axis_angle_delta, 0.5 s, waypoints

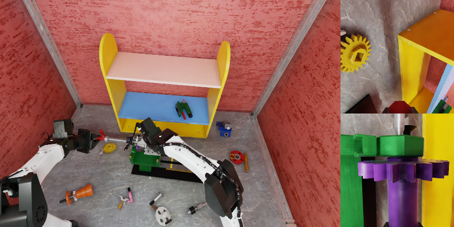R 389 57 149, 49 25 -83, 87 -5 49, 25. L 405 314 145, 65 -36 -67, 70 -6 71, 20. Camera -60 -33 882, 66 0 -75, 4 -100 3

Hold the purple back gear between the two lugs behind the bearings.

right position: 0.3 0.0 0.8; rotation: 0.76 -0.61 -0.23 2.2; gripper: 0.0
left position: 0.0 0.2 0.2; rotation: 0.64 -0.71 0.31 0.5; gripper: 0.0
